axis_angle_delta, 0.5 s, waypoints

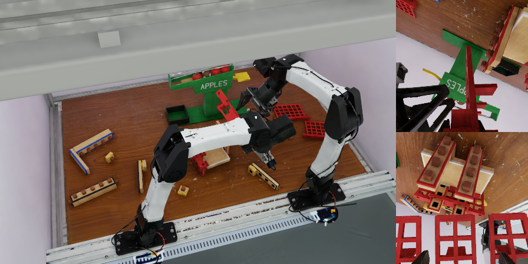R 258 -109 222, -1 60 -80, -92 -31 -22, 65. L 166 -87 234, 77 -15 -63, -17 90 -41, 21. Camera -598 311 1164, 65 -19 -74, -27 -96 1

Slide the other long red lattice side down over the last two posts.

right position: 0.4 -0.2 1.1; rotation: 0.25 -0.97 0.08 2.6; gripper: 6.6
left position: 0.0 0.0 0.0; rotation: 0.43 -0.73 -0.53 0.3; gripper: 0.0
